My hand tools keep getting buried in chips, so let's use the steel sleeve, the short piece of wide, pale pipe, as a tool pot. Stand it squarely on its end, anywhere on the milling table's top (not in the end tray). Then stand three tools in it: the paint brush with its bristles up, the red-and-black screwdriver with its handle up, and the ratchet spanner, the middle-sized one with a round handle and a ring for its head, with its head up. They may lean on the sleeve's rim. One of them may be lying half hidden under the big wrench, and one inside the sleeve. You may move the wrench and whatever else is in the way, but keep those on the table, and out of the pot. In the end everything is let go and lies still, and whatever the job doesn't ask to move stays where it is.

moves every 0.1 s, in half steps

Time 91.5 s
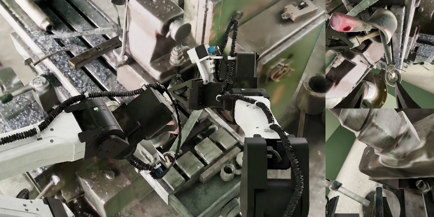C554 R504692404413534537550562560010 L483676371501570571422545457046

R498496496
hold
hold
R504498502
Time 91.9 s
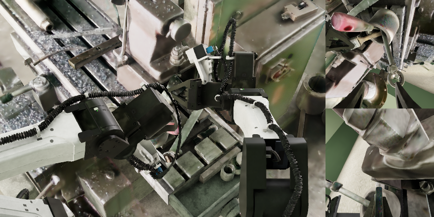C554 R503691403413534535549563560010 L483676371501570571422545457046

R506498501
R506498503
R506498503
R506498503
R506498503
R504498502
R504500502504502498540
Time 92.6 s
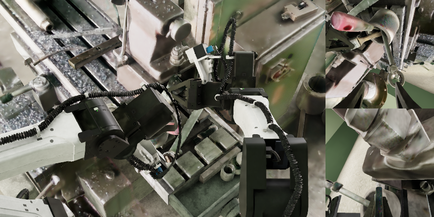C554 R503691403413534535549563560010 L483676371501570571422545457046

R504500502504502498540
R509500507506504495528
R520504516507510493500
R524504517507510493500
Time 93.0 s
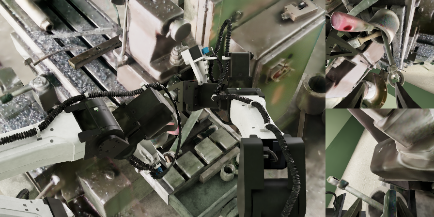C554 R500691401410532531544566561050 L483676371501570571422545457046

R522504516507510493500
R518504514507510493500
R527494505505508493500
R530480495506506495500
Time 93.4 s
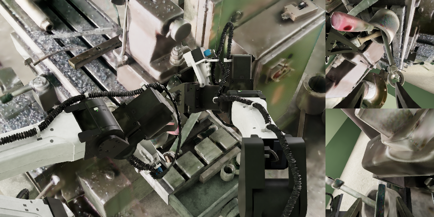C554 R502693401412534534547565559050 L483676371501570571422545457046

R538458480506504497500
R542446465508500497500
R558440457506498497500
R569444452
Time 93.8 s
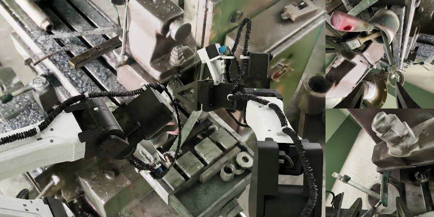C554 R511685399414534538551562560050 L483676371502570571422545457046

R577456451
R577466449496492502500
R556470458496490504500
R536464466501488506500
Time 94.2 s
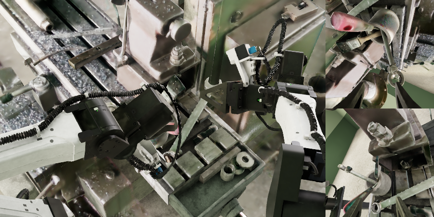C554 R526682394416537540554561558050 L483676371502570571422545457046

R509468473501488506500
R495478476501488508500
R488484481499490508500
R486484485501490508500
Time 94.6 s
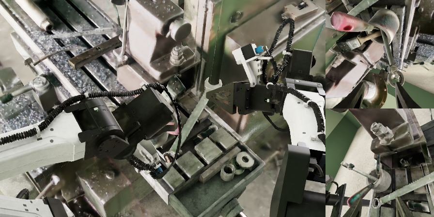C554 R528681393415537539553561559050 L483676371502570571422545457046

R485482488501492508500
R487482489501492508500
R491484493501494506500
R493486495500496504500
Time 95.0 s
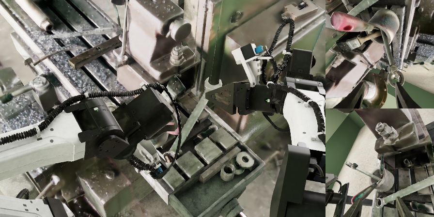C554 R527679392414535537550562560050 L483676371502570571422545457046

R496492498
hold
hold
hold
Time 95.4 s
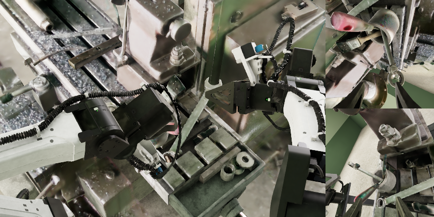C554 R527678391413534536549563560050 L483676371502570571422545457046

hold
hold
hold
hold
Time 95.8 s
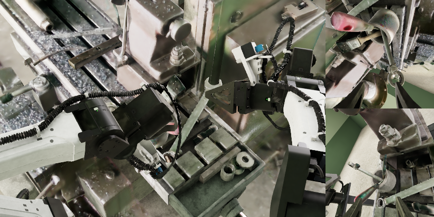C554 R527678391413534536549563561050 L483676371502570571422545457046

R500504500
R500504500
R500504500
R500504500
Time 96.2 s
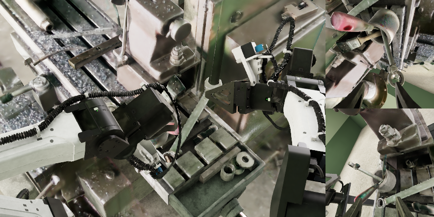C554 R527678391413533536549563561050 L483676371502570571422545457046

hold
R500504500
R500504500
hold
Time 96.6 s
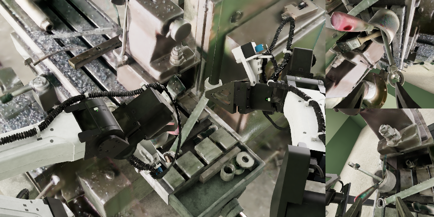C554 R527678391413533536549563561050 L483676371502570571422545457046

done
